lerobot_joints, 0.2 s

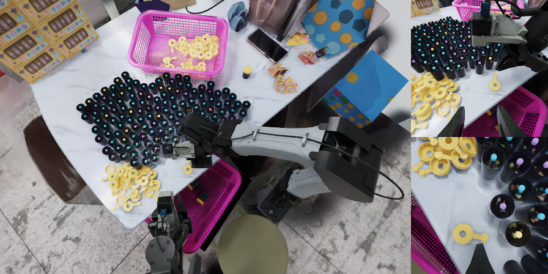R joints 18 89 47 -24 -15 -29, 303 -85 54, 29 37 -88, 77 -64 -2, 0. L joints -36 54 17 9 5 2, 242 37 129, 67 -58 -46, -66 -75 1, 39. Camera 156 -1 762, 21 -23 -95, -73 -69 1
{"right_j1.pos": 17.9, "right_j2.pos": 89.1, "right_j3.pos": 47.1, "right_j4.pos": -24.3, "right_j5.pos": -15.2, "right_j6.pos": -28.7, "right_grip.pos": 0, "left_j1.pos": -36.0, "left_j2.pos": 53.6, "left_j3.pos": 17.0, "left_j4.pos": 8.6, "left_j5.pos": 4.7, "left_j6.pos": 2.1, "left_grip.pos": 42}

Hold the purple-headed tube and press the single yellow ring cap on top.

{"right_j1.pos": 18.3, "right_j2.pos": 89.4, "right_j3.pos": 47.3, "right_j4.pos": -23.7, "right_j5.pos": -15.1, "right_j6.pos": -28.0, "right_grip.pos": 0, "left_j1.pos": -36.0, "left_j2.pos": 53.6, "left_j3.pos": 17.0, "left_j4.pos": 8.6, "left_j5.pos": 4.7, "left_j6.pos": 2.1, "left_grip.pos": 41}
